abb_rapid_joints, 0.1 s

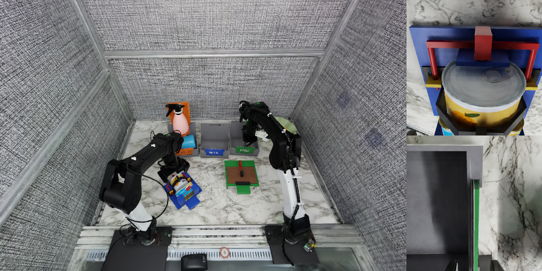R joints 16 135 132 -88 1 111, 434 -181 114, -2 -2 -100, -100 9 1, 25. L joints -20 93 68 -70 9 -58, 235 195 103, -14 -11 -98, 63 -78 0, 93. Camera -156 56 856, 66 1 -75, -1 -100 -2
T_ROB_R: MoveAbsJ [15.7,135.4,132.0,-88.3,0.9,110.7], vmax, fine, tool0;
T_ROB_R: g_MoveTo 24.6;
T_ROB_L: MoveAbsJ [-19.7,92.9,68.2,-70.4,9.3,-58.3], vmax, fine, tool0;
T_ROB_L: g_MoveTo 92.6;

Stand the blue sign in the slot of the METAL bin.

T_ROB_R: g_MoveTo 25.4;
T_ROB_L: MoveAbsJ [-20.3,93.2,65.5,-66.9,9.5,-58.9], vmax, fine, tool0;
T_ROB_L: g_MoveTo 93.2;
